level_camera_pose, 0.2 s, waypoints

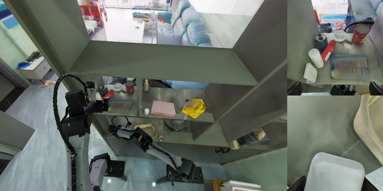R -121 1085 392, 24 91 34, 87 -4 -50, 73. L -223 508 370, 4 52 85, 100 0 -5, 93. Camera 1127, 2 79 62, 100 -3 0
R470771348524591534587496450073 L444627342504552585600500495093

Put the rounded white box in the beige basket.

R465753349519591537587503450042
